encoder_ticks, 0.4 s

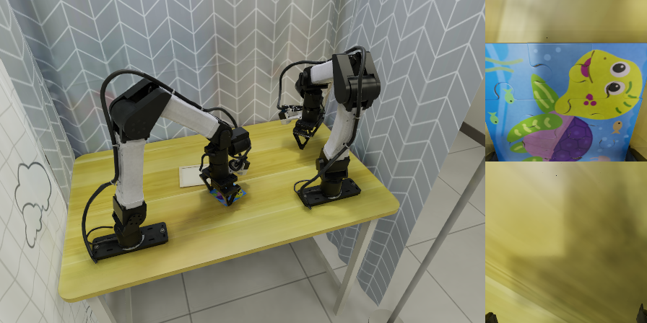R joints -6 82 51 -60 0 -47, 218 -332 67, -1 1 -100, 66 -75 -1, 91. L joints -71 104 61 -49 2 -5, 95 28 14, -2 1 -100, -91 -41 2, 86. Camera -637 188 752, 74 -24 -63, -31 -95 0
1978,2981,2633,1360,2049,1511,91,1240,3227,2739,1495,2066,1996,86

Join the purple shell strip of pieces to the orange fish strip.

1978,2981,2633,1360,2049,1511,92,1240,3241,2761,1486,2065,1996,84
